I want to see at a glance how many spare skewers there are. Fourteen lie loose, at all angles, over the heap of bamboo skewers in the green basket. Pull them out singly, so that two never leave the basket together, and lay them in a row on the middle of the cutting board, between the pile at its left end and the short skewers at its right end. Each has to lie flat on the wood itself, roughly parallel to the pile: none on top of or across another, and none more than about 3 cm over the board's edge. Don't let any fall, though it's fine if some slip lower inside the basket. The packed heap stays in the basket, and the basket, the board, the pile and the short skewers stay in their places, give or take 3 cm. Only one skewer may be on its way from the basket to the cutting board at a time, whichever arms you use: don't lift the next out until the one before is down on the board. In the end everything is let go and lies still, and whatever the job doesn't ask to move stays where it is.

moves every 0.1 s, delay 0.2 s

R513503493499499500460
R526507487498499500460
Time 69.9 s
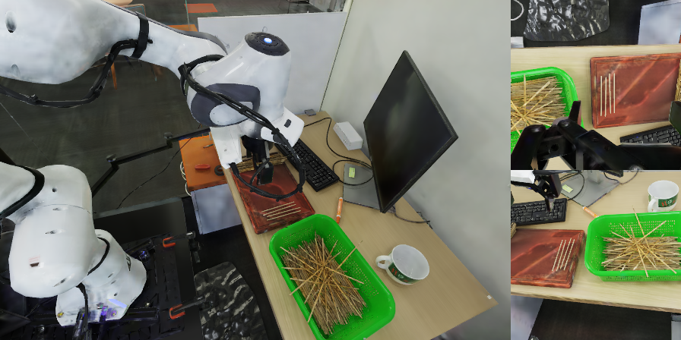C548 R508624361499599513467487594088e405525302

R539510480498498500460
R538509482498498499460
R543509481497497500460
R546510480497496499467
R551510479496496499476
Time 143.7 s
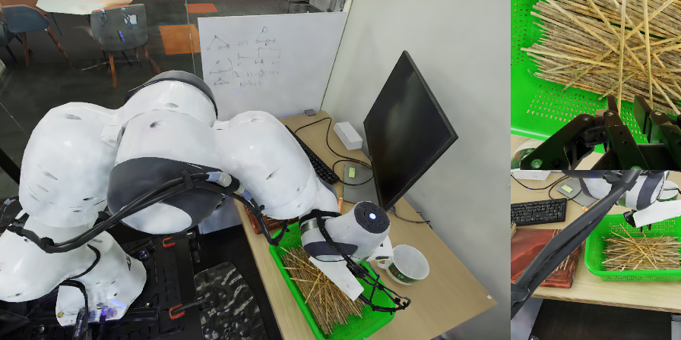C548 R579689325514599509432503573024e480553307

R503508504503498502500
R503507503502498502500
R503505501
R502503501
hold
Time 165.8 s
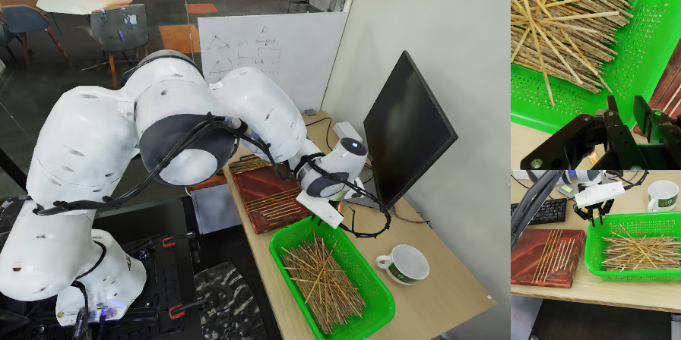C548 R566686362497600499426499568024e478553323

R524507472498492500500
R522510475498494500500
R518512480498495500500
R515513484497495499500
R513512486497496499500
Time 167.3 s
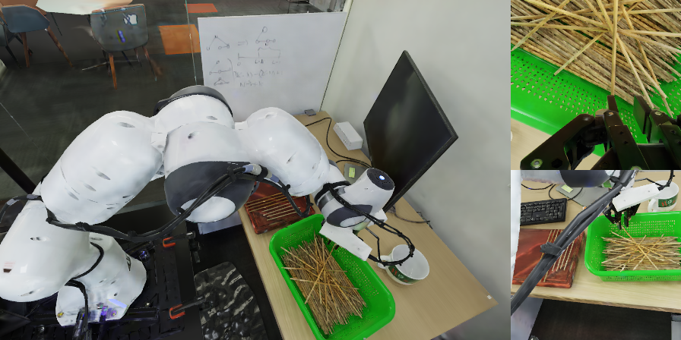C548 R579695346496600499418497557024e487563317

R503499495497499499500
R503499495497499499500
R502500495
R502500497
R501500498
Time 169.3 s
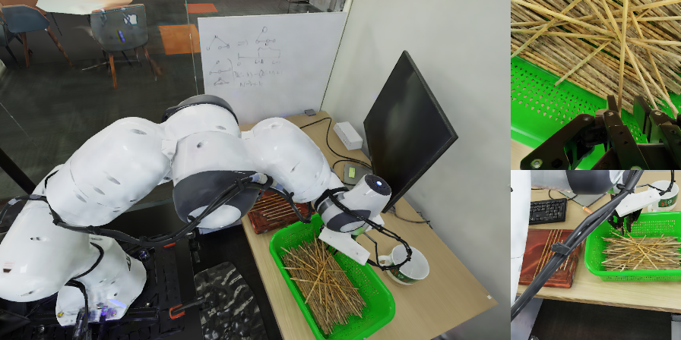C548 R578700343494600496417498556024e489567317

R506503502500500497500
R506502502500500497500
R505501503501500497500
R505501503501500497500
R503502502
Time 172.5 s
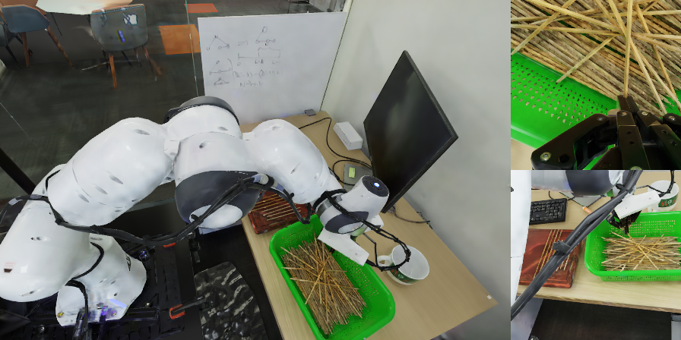C548 R580702344497600496418499557003e489568318

hold
hold
hold
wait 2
R500494500
R501488501
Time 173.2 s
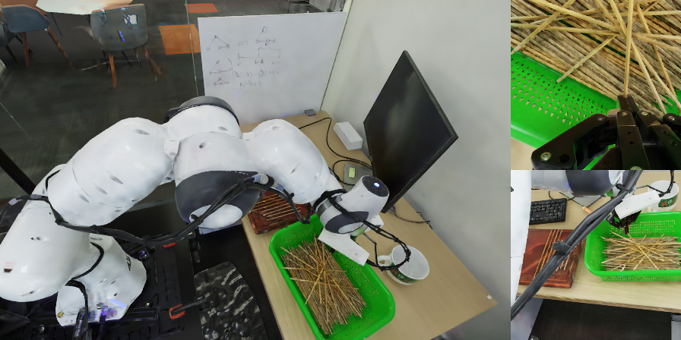C548 R580702344497600496417499556003e489567318

R496465502500505500497
R491445503500509500497
R479429505500516500497
R468421506500522501497
R459420507500525502497
R454422507500527502497
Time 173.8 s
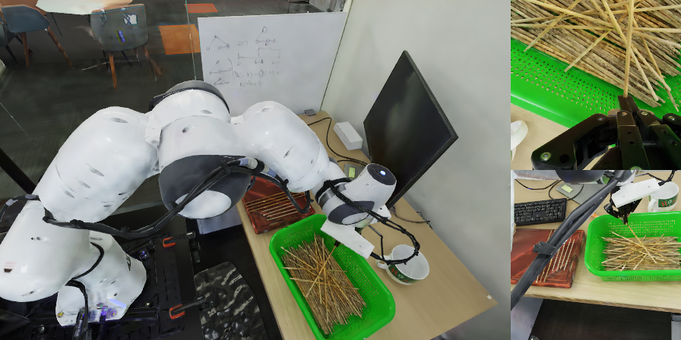C548 R580688345500600498422501562003e484559317

R453424506500528502497
R454426505500528501497
R455426504500528501497
R456426504500528501497
R467448501499521502497
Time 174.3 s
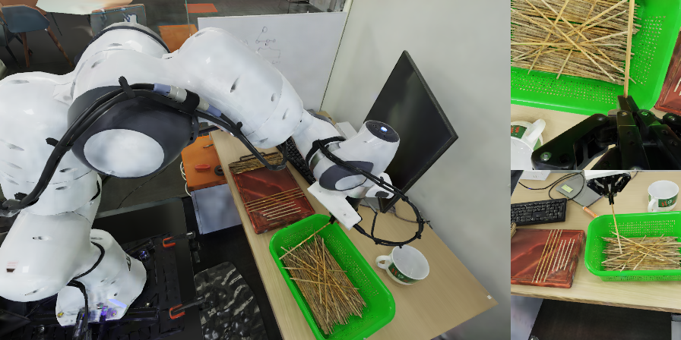C548 R568659349500600500443500582003e466541317

R477471499499514502497
R487491498499508502497
R494503498499506503497
R497505499500505503497
R500503501500504502497
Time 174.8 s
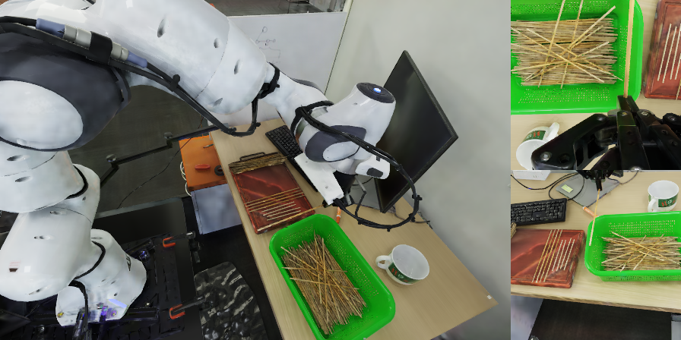C548 R559642350501600500459500591003e452532316

R501501502500503502497
R502501502
R503500502
R504500502
R505499501
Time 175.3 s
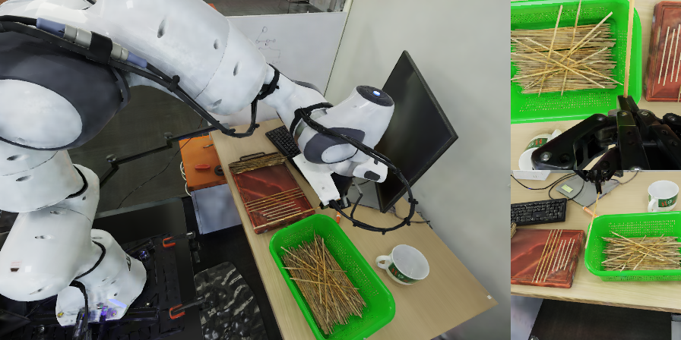C548 R558643349499600500462500593003e452532316

R504500501
R503500500
hold
hold
hold
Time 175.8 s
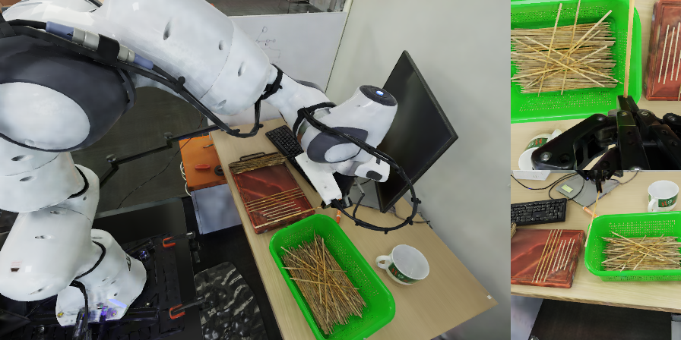C548 R559643350499600500463499593003e453533316

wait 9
R497508512
R496516524
R495524536
R496530543
R499533546
R502533545
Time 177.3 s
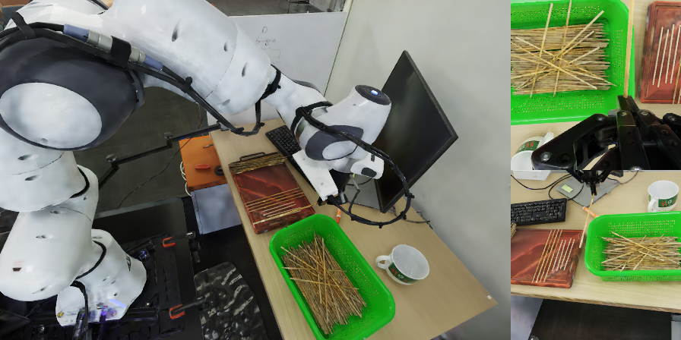C548 R557646355497600500461499592003e454534318

R504532544500501497497
R505531543499501497497
R506531542499501496497
R507531542499501496497
R507531543499501496497
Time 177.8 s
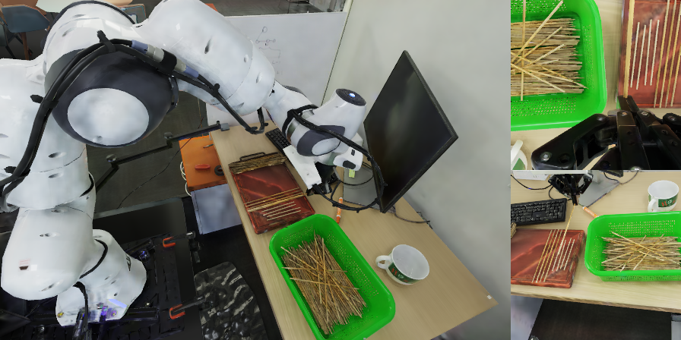C548 R553657372496600501462498592003e460538324

R506531543499501496497
R507531543499501496497
R506532544499501497497
R507532544500500497497
R507533544500500496497
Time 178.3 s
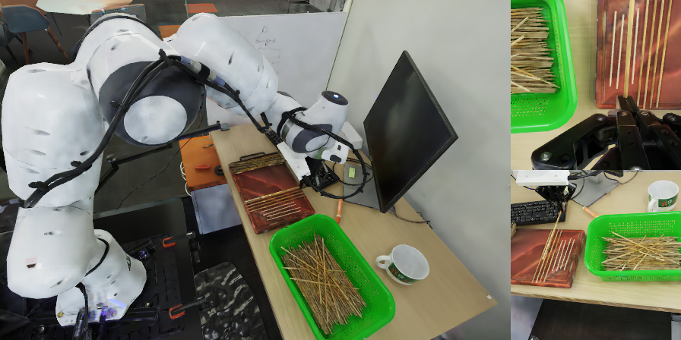C548 R551666385496600500462498592003e465543330

R508534544500500496497
R507535543500501496497
R507537542500501496497
R507539541500501496497
R508540539500501496497
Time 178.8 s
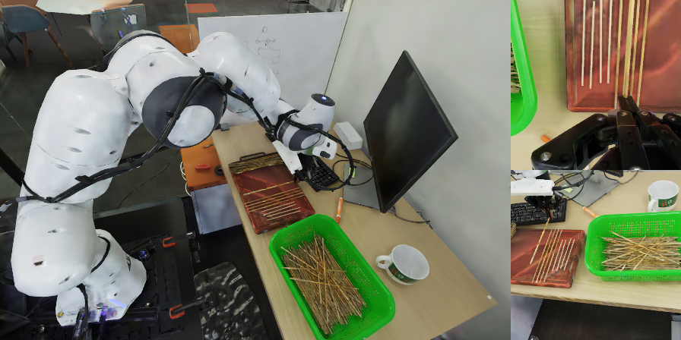C548 R549677400496600500462499592003e470551338

R509543535500501496497
R510546532500501496497
R510545528500500496497
R511536521500500496497
R512532516500501496497
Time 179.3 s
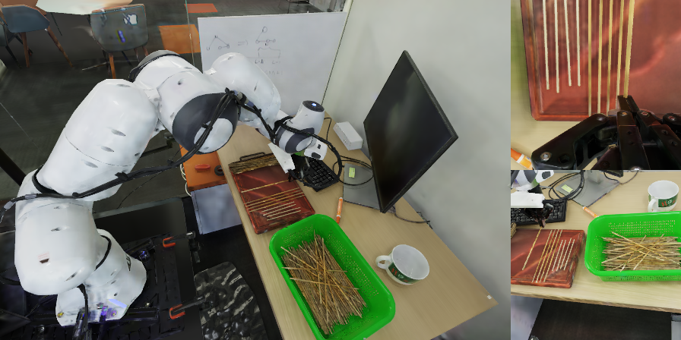C548 R547692413496600500462499592003e475562346

R512527511500501496497
R512524509500501495497
R511522508500500495497
R509520508500500495497
R508517507500500496497
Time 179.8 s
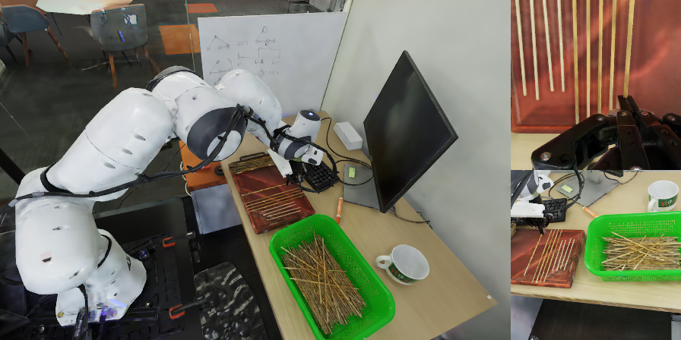C548 R548702416495600499462499592003e478570350

R508515507500501496497
R509514507501501496497
R509513506501501495497
R508513506501501495497
R508511506500500496497
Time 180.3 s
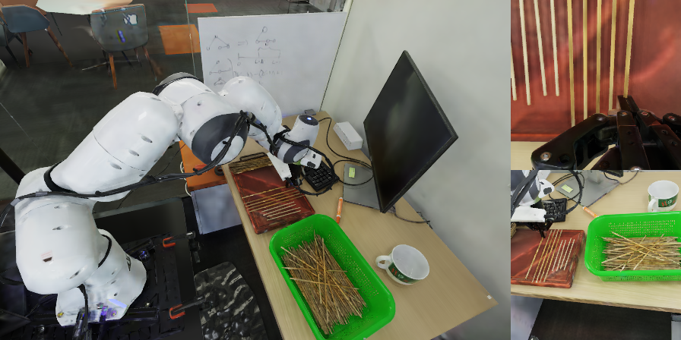C548 R548708417495600499462499592003e479575351

R507508506500500496497
R508505505500500496497
R507504504500500496497
R507503504500500496497
R507503504500500496497
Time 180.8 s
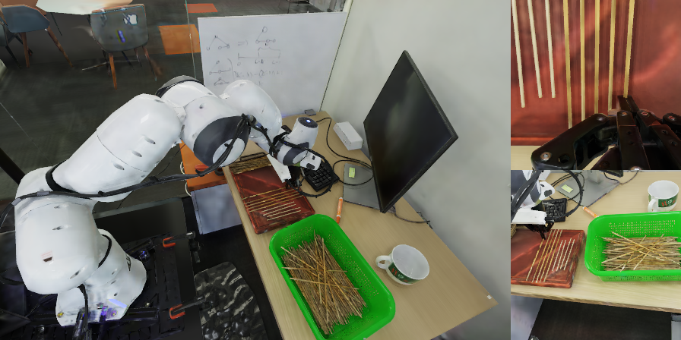C548 R548710418496600500462499592003e479576352

R506503504500501496497
R504503503
R502502501
hold
hold
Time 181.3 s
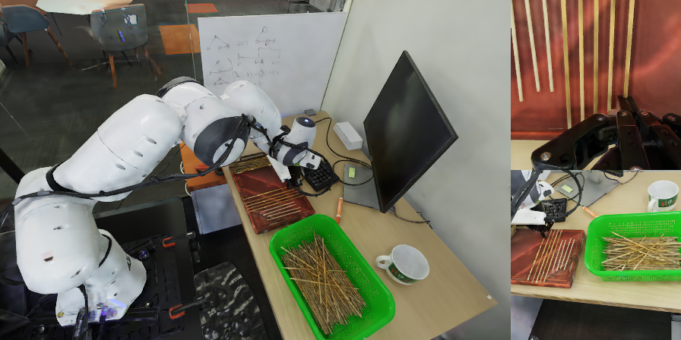C548 R550710419499600500462500593003e479577353

hold
hold
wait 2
R499499500500500501514
R499499500500500501506
R499499500500500501505
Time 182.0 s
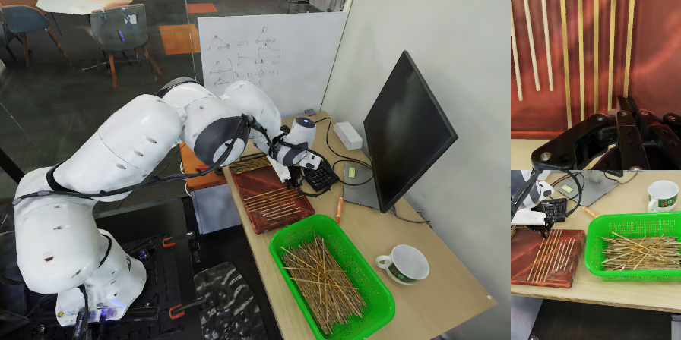C548 R550711419500600500462500593003e479577353

hold
hold
hold
hold
hold
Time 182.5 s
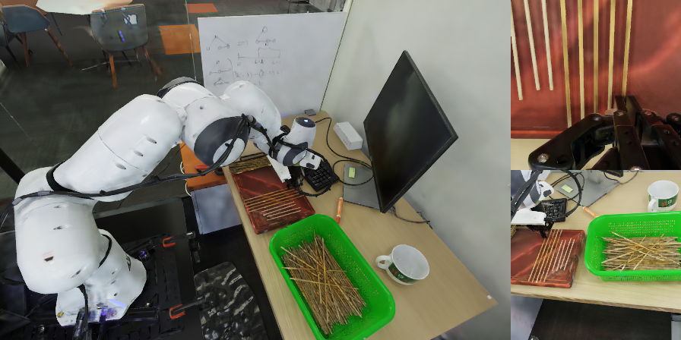C548 R550711419500600500462500593009e479577353

hold
hold
hold
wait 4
R500478497501497500500
R501456495501494500500
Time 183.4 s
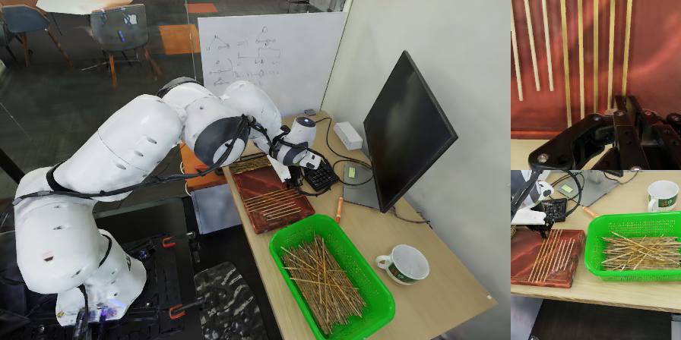C548 R550711419499600499463500593009e479577352

R504444478501486499513
R506439459501479499513
R504450446500477499511
R501463440500478500500
R498474442499479500500
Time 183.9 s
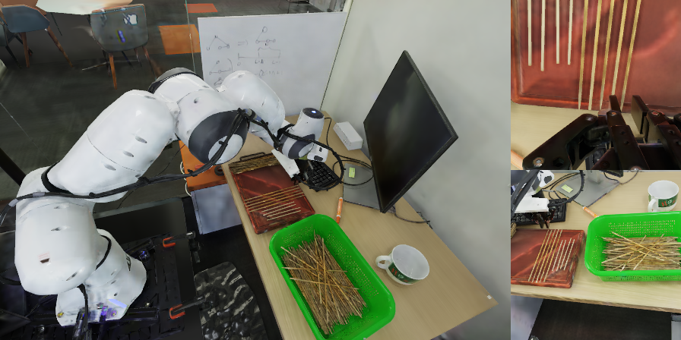C548 R555697416500600502452498588020e479570348

R496481446499479499500
R497484448500479498500
R498484451500479498500
R501486450501479497500
R503488450501479497500
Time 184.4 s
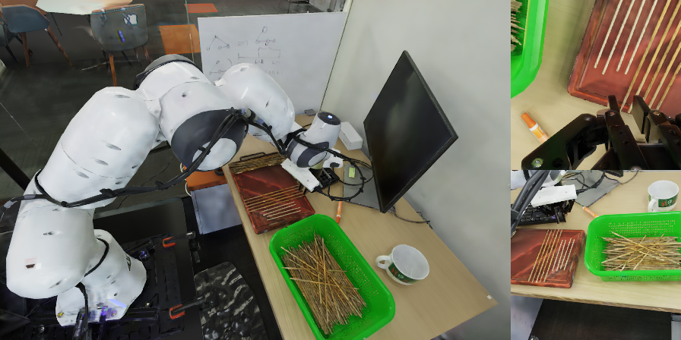C548 R559689396498600502433497574022e479560335

R503490451502479496500
R504493451502479496500
R504496451502479496500
R504498452501480496500
R505500453501480496500
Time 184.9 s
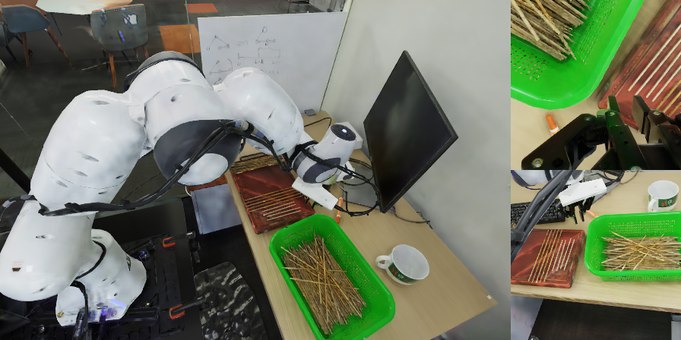C548 R562686378498600503417496556022e479555325

R505501453502480496500
R506502454502480495500
R506503454502479495500
R506504454501479495500
R505504459501481496500
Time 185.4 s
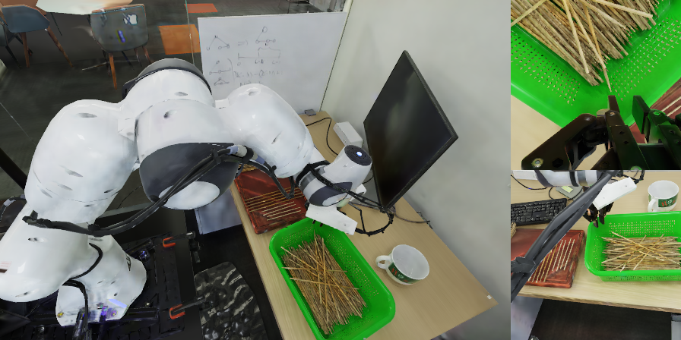C548 R566687362497600505408496539022e480554316

R504503470501485496500
R503507478501488496500
R502511484501490496500
R502514487501491496500
R503515489501493496500
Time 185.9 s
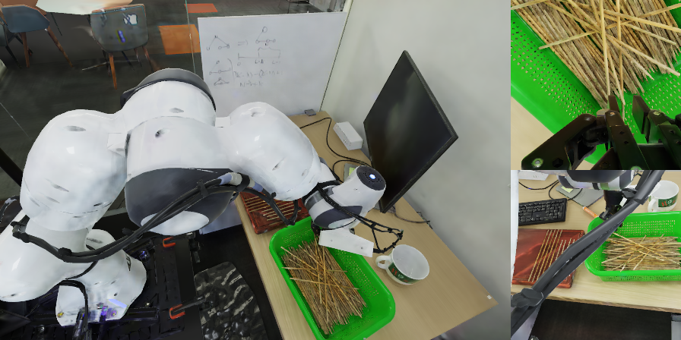C548 R570688345497600506402496520022e481554308

R503515490501494497500
R503513492501495497500
R504511493501495496500
R506510494501495496500
R506510494501495496500
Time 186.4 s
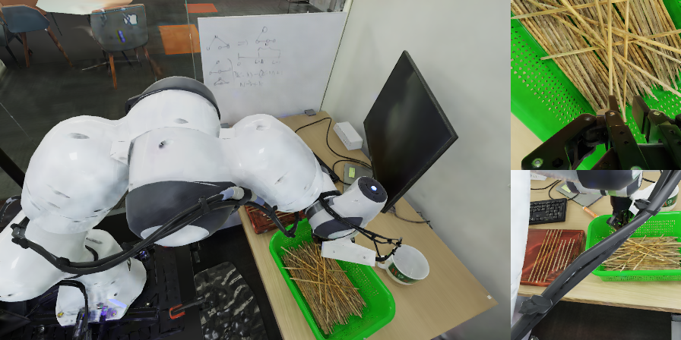C548 R570691341497600506401496515022e482555306

R506509495501495496500
R506508497501496496500
R505506499500497496500
R505505501500497496500
R505504501500497496500
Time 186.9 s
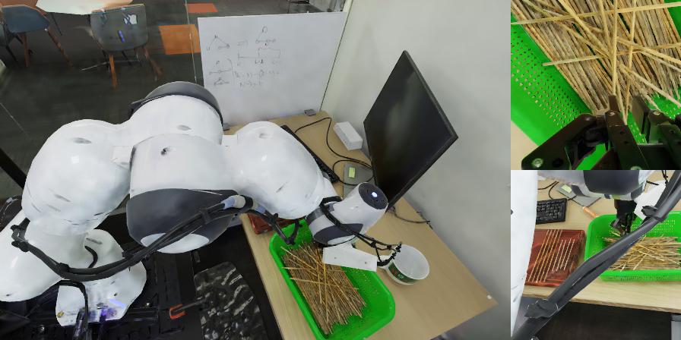C548 R570693338497600506401496512022e483556304

R503504501500498497500
R501504500
R499502500
R498501499
R498499498
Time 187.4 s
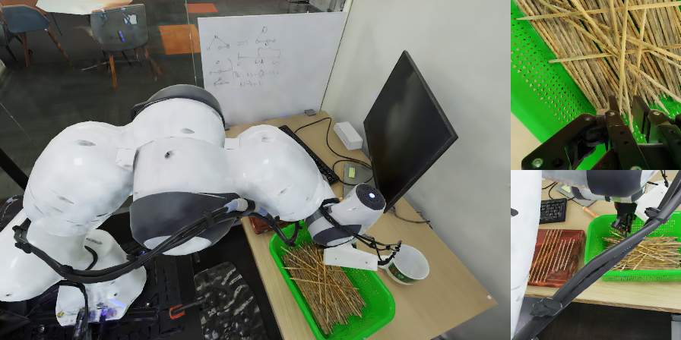C548 R572694339500600506400499510022e483557304

R498499498
R499498498
R499498498
R499498498
R499498498
R499498498
R499498499
R499498500
R499498500
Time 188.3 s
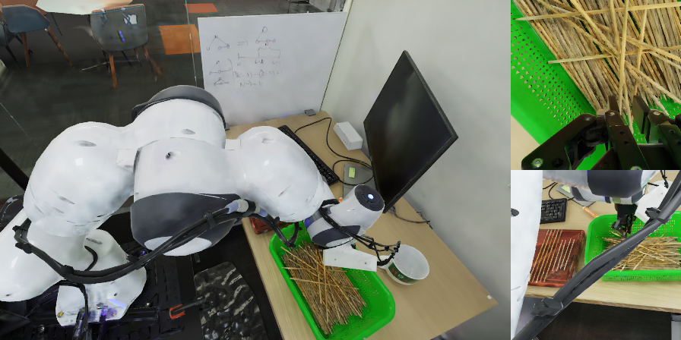C548 R571695338500600506400500509022e483558304

R499498500
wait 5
R500506501
R500510502
R501514502
R502514502
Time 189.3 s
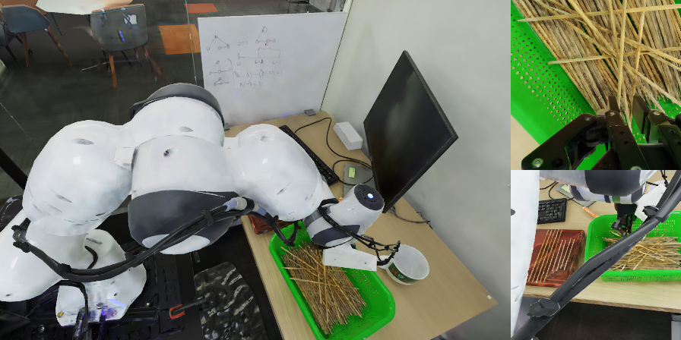C548 R571694338500600506400500509022e483557304

R503515503
R504517503
R504518503
R505517503
R505516504
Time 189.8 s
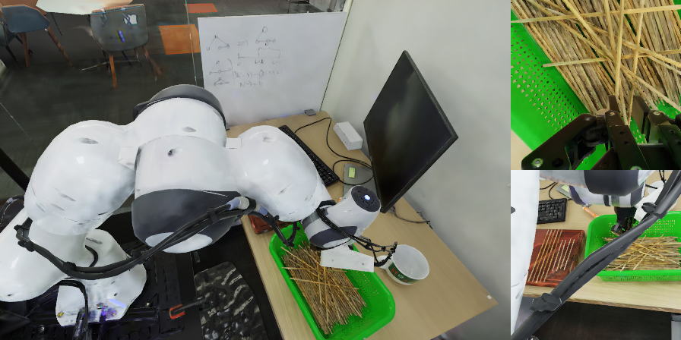C548 R570697338500600505400500509022e484558305

R506513504
R507510503
R507509503
R507508503
R507508503
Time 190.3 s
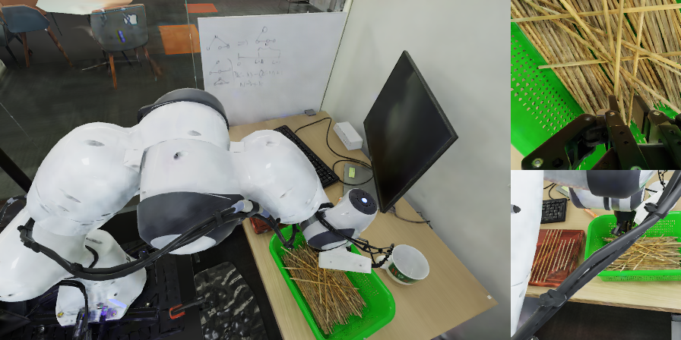C548 R569699338500600506400499509022e484559305

R507507503
R506506502
R505503502
R503501502
R501499501
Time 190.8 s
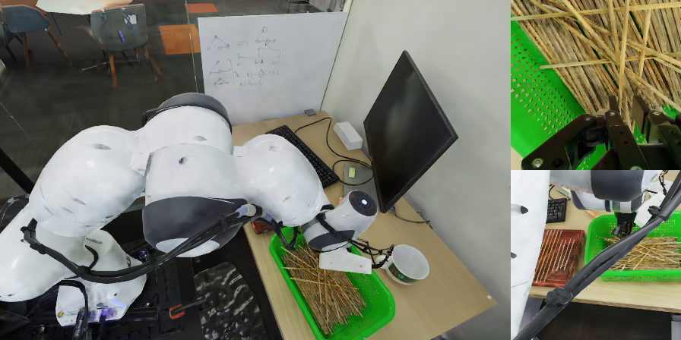C548 R571701339500600506400500508022e486561305

R500498501
R499498501
R498498500
R498499500
R498499500
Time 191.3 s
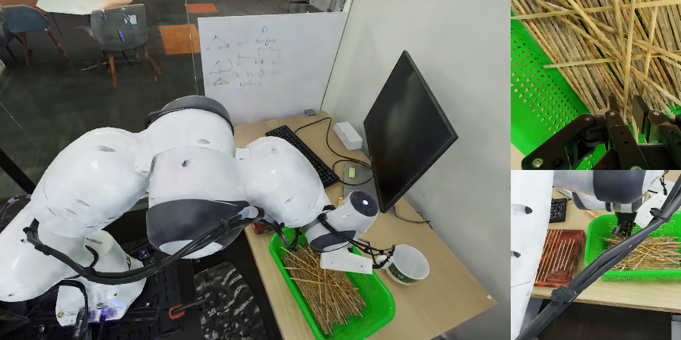C548 R572702339501600506400500509022e486562305

R498499500
R498499500
R498499500
R498499500
R498499499
R498499499
R498499499
R498499499
R498499499
R498499499
R498499499500500501478
R498499499500500501478
R498499499500500501481
R498499499501500501490
hold
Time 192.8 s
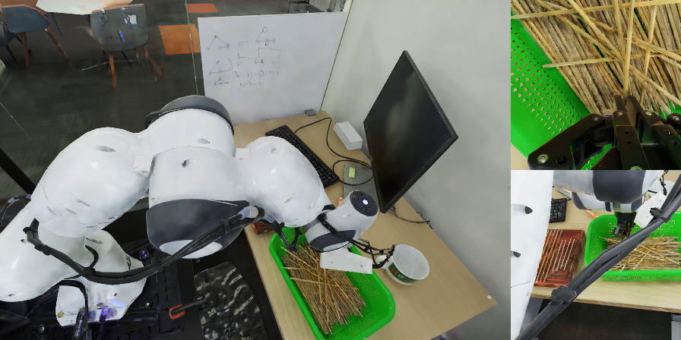C548 R572702339500600506400500509006e486562305

hold
hold
hold
hold
hold
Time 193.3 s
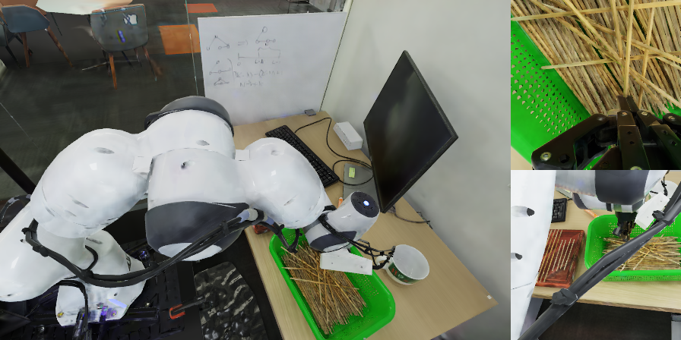C548 R571701339500600507400499510003e486562305

hold
R500493500
R500487500
R499470501500504500497
R497455502499509500497
R492448505499517501497
R488447507499523501497
R485450509498527501497
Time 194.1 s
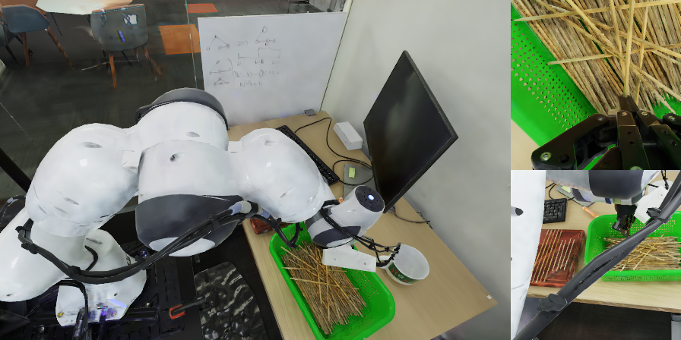C548 R572696339500600507401499512003e484559305

R483453510498529501497
R483455511497530501497
R484456509497530501497
R485456508497530501497
R485455507498530501497
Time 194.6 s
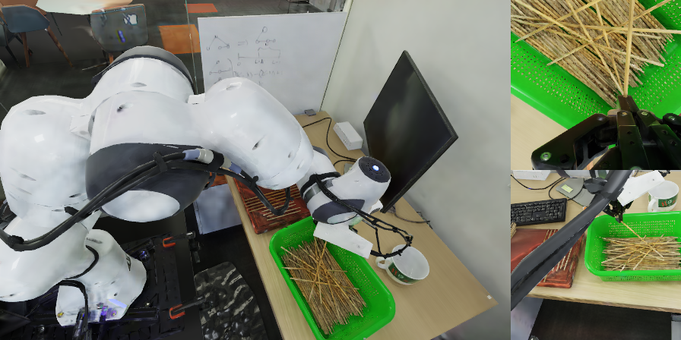C548 R568676343500600505410498544003e473546308

R486455507498530501497
R487455508498531501497
R487456508498531501497
R487456509498531500497
R487456510498530500497
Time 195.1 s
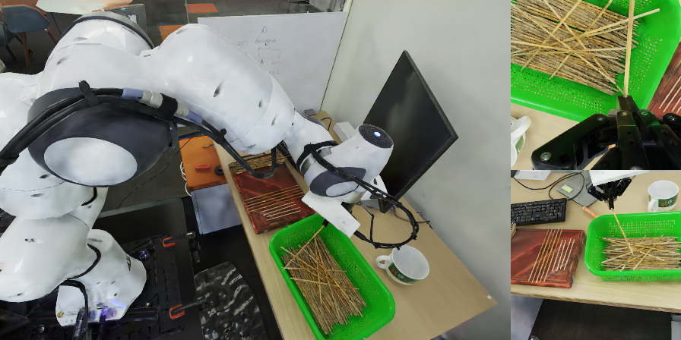C548 R563659346499600502431498572003e463538312

R487456510499530500497
R491469507499522500497
R495483504500514500497
R499495502500508500497
R501502501501505500497
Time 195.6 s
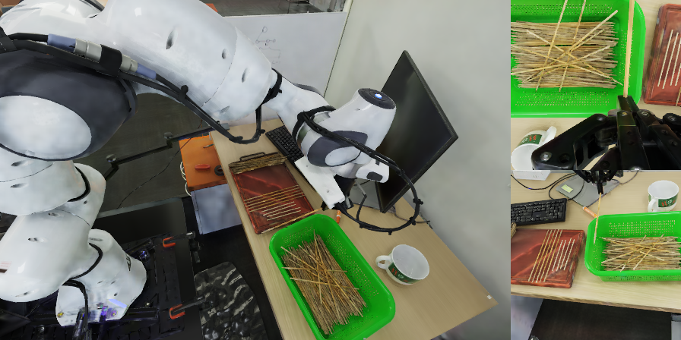C548 R559644349499600500457500590003e454533314

R502503502501504500497
R503502503501504500497
R503501504
R503501503
R504500503
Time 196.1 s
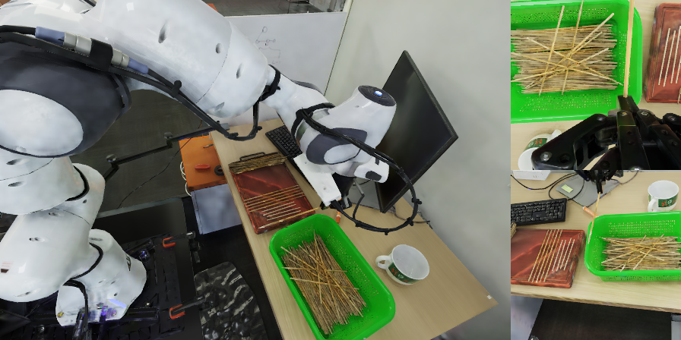C548 R558643349499600500461500592003e452532314

R504500501
R504500501
R504500501
R504500501
R504500501
R504501501
R503501501
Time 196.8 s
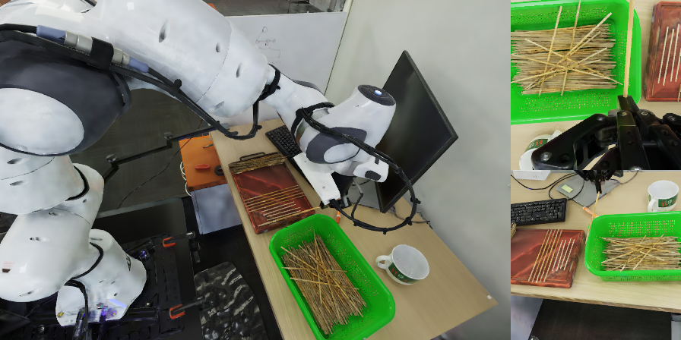C548 R558643349499600500463499593003e452532314

R502502501
R501502500
hold
hold
hold
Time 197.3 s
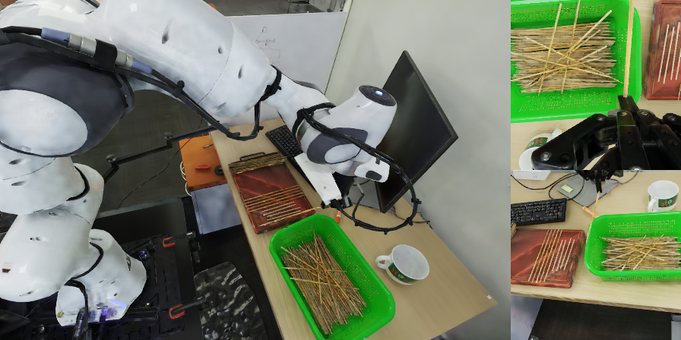C548 R559643350499600500463499593003e453532314

hold
R498507512
R496515525
R493523536
R494520531
R494522531
R495522530
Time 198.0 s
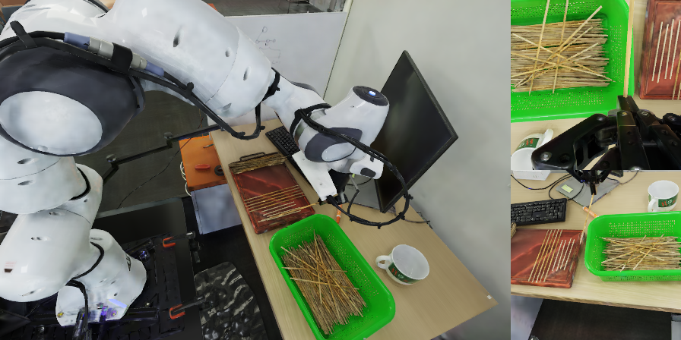C548 R558647356499600501462498593003e455534316

R495524533
R497519525
R497520527
R498521529
R497524534
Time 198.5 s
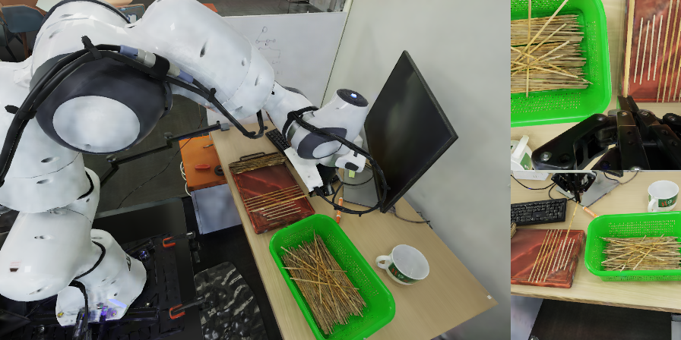C548 R555655369498600502463497593003e459536320

R498519526
R498520528
R499521529
R498523534
R499519527
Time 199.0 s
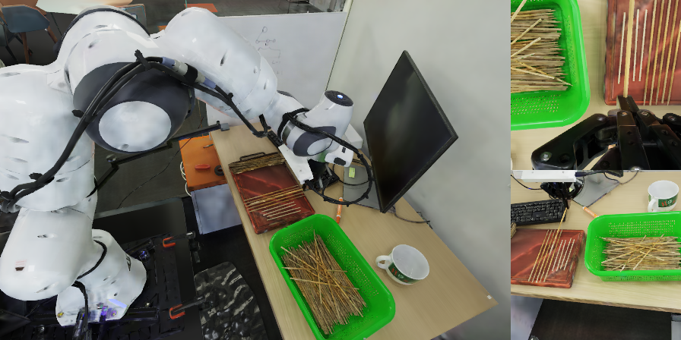C548 R552662379498600502463497593003e463540324

R498520529
R499521530
R498524535
R500519527
R500522528
